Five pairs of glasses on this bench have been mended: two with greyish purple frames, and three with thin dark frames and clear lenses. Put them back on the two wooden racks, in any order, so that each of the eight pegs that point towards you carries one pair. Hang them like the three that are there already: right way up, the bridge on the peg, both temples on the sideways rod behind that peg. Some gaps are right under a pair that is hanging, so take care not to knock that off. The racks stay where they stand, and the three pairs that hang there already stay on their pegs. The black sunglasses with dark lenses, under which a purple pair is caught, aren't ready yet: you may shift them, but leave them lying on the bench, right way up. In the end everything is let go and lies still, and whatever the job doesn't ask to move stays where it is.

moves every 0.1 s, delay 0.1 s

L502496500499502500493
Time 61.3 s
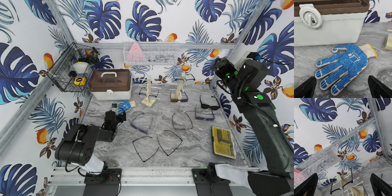C551 R595581372511511599583553484093 L447679365499541591600503500092

L504493500497505501493
L507492498492510501479
L510490497488514502483
L514492495484517502473
L517498490480519502482
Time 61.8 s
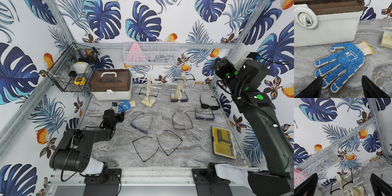C551 R595581372511511599583553484093 L449675365507548588599503490062

L518505484477520502476
L518508480476520502486
L519509476475521501484
L519509474475521499491
L519508470475521497491
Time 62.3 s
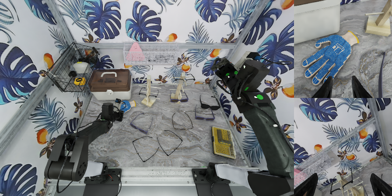C551 R595581372511511599583553484093 L455676361522566571595500470033

L519508467475521496495
L521509464475521494500
L521508461474521493500
L522504460475520491500
L522499460476519490500
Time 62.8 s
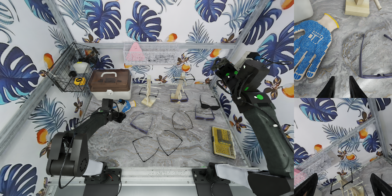C551 R595581372511511599583553484093 L462678351541581541585483449026

L524496458477519488500
L526494456477518487500
L526491456477517485500
L527489456476516483500
L527487457477514481500
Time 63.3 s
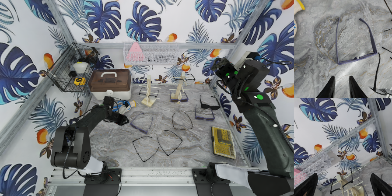C551 R595581372511511599583553484093 L469677340557582512570460441026

L528485457477513480500
L529483458477511479500
L530481462477510478500
L529481464477507477500
L527482466477505478500
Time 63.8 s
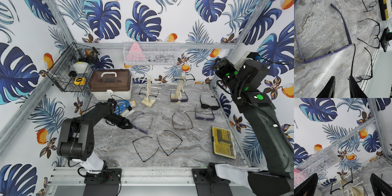C551 R595581372511511599583553484093 L478675328572568486552434446026

L522483472481503482500
L520486476483502483500
L519488479485501484500
L516491482486501486500
L511495484488500489500
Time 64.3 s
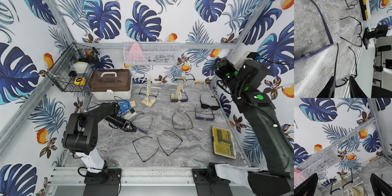C551 R595581372511511599583553484093 L484674322581552474538419454026

L507497488490499492500
L505499490492499494500
L504501492493499495500
L504503493494499495500
L504503493494500496500
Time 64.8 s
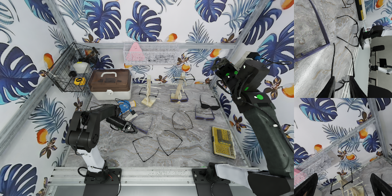C551 R595581372511511599583553484093 L485676321583549473535417457026

L504500494494500496500
L504497494495499496500
L504495494495499496500
L503495493494499496500
L503494493494499496500
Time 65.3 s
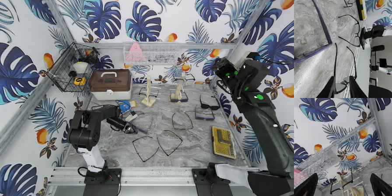C551 R595581372511511599583553484093 L485677321583548473534417456026

L503494493494499496500
L503495492494500497500
L502496493494500498500
L501498495496500499500
L500499497
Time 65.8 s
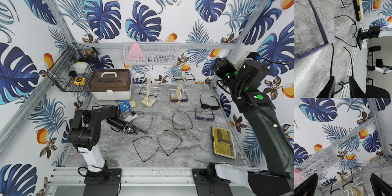C551 R595581372511511599583553484093 L486676320585544471531414461026

hold
hold
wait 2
L500505500
L500509500
L501518498
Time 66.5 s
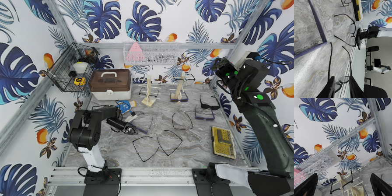C551 R595581372511511599583553484093 L486676318585543470531413462026

L502523499501500500500
L503524500
L503518503
L503513502503499499500
L504510500503499499500
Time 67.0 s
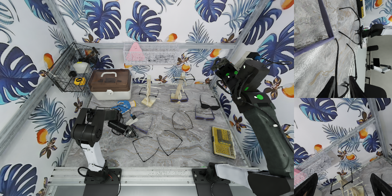C551 R595581372511511599583553484093 L487684316585543469531412463026

L504509499
L504508499
L504507500
L504507499
L504506500
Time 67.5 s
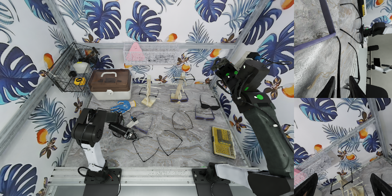C551 R595581372511511599583553484093 L488687313585543469531412463026

L503503503
L502501506503499499500
L501500506503499499500
L501500505
L501500505
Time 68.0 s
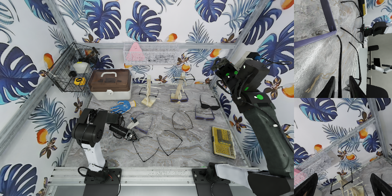C551 R595581372511511599583553484093 L489688313585542469530412463026

L501500504
L500500503
L500499502
hold
hold
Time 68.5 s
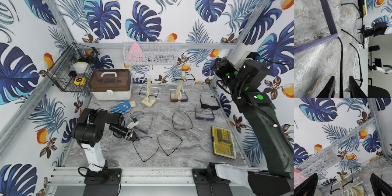C551 R595581372511511599583553484093 L489688314585543470530413462026

L500499501500500500475
L500499501500500500475
L500499501500500500491
hold
hold
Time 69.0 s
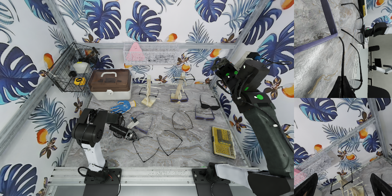C551 R595581372511511599583553484093 L489688314585543470530413462005

hold
L499499501
L498499501500500501497
L496494500
L494489498
L494473499
L495458501502499501497
L495450509503494500497
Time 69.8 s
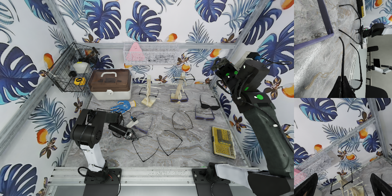C551 R595581372511511599583553484093 L488683314586542471530412462005

L494450515502489499497
L491459521499482499497
L491466526498477498497
L491468531499474497497
L491468535500473496497
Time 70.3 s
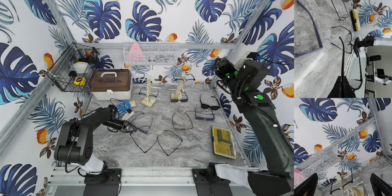C551 R595581372511511599583553484093 L485664323590543492537415464005

L490469539501472496497
L490469543502471497497
L490468545502471497497
L489467549503471497497
L489468552504472498497
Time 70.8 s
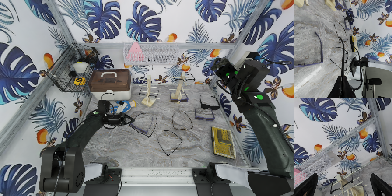C551 R595581372511511599583553484093 L482651334590538522543413476005

L490470553505473498497
L493479545505480499497
L495484537506486500497
L498487529506491501497
L499489527506494502497
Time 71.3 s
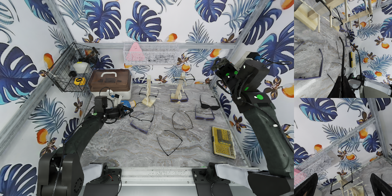C551 R595581372511511599583553484093 L480645346585536539544411487005

L499490525507495502497
L499491525507496502497
L499492521507496502497
L499492518508496502497
L498492515508496502497
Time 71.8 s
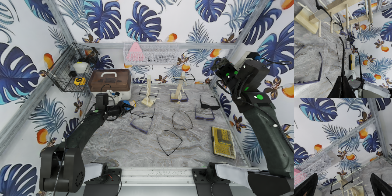C551 R595581372511511599583553484093 L481645349584537539544411489005

L498492515508496502497
L498493514508497502497
L498493514508497502497
L498494512507497502497
L499495509505498502497
